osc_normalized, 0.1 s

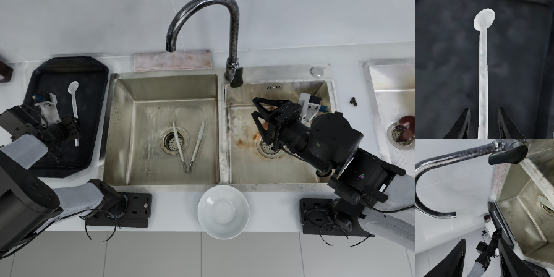R 222 -73 211, 69 66 -30, -37 -3 -93, 42. L 246 492 36, 60 18 -78, 29 -96 0, 35. Camera 0 1 710, 29 7 -96, 3 -100 -6

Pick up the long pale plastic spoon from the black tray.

[0.004, -0.005, -0.002, 0.000, 0.000, 0.000, 0.12, 0.000, 0.000, 0.000, 0.000, 0.000, 0.000, 0.27]
